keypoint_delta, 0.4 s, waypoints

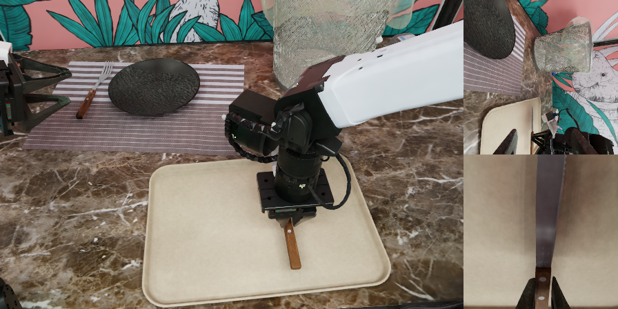R 87 509 305, 1 100 -1, 100 -1 8, 13. L -258 347 437, 76 30 58, 35 -94 3, 47. Camera 551, 0 75 66, 100 1 0

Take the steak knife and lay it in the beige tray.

R504520501511500501485500499 L500500500502495500498504500
